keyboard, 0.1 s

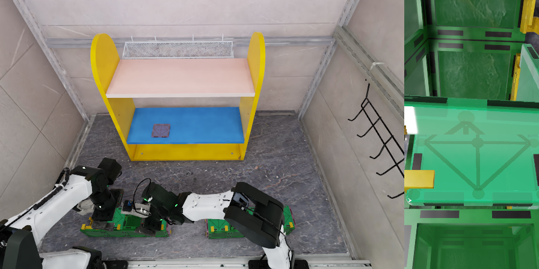R -229 811 280, -74 67 0, 0 0 100, 81. L -318 794 287, 1 100 -9, 1 9 100, 93. Camera 888, -1 77 64, 100 1 0

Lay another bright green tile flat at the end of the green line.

R> x13 L> x33
